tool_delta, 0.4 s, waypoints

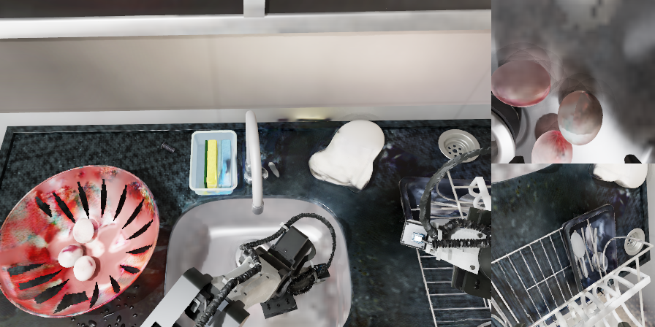R 298 600 204, 2 88 47, 24 -46 85, 56. L 57 986 234, 14 99 9, 26 5 -96, 62. Camera 912, -1 87 49, 100 1 0

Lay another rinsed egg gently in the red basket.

R500499498500500500501 L493505558499497494501
